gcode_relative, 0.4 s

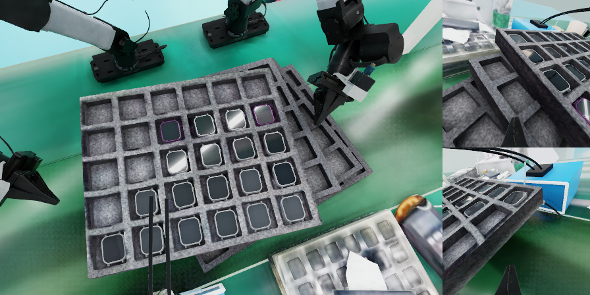R 370 -385 147, 72 61 -35, 54 -80 -27, 0. L 410 173 146, 63 -69 -35, -64 -72 28, 0. Camera 588 -158 690, -34 18 -92, 39 92 4

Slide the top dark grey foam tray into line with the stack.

T1 G91 G1 X20.9 Y27.1 Z-12.9 A1.8 B-2.5 C8.4 S0.0
T2 G91 G1 X5.6 Y-46.8 Z-11.2 A-2.4 B-3.1 C-8.1 S0.0
